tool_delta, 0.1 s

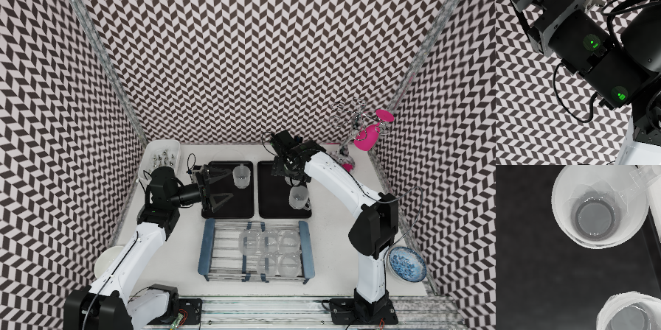R 158 699 532, 11 87 48, 97 1 -25, 91. L -63 586 400, 94 8 34, -1 -97 25, 91. Camera 887, 0 78 63, 100 0 0

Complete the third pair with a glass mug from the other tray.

R512502518491502511501 L500500500500500500501
